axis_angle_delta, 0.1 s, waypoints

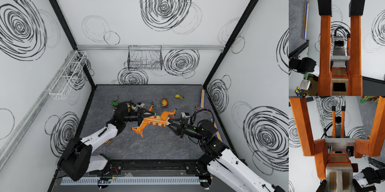R 182 -84 273, 44 90 -8, -21 2 -98, 30. L 232 12 264, 5 -100 -4, 22 -3 98, 32. Camera -126 65 886, 64 -1 -77, 0 -100 1

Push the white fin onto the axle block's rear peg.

right position: 0.0 0.0 0.1; rotation: -0.49 -0.32 -0.81 0.2; gripper: 1.8
left position: 0.0 0.0 0.2; rotation: -0.46 -0.67 0.59 0.4; gripper: 6.5
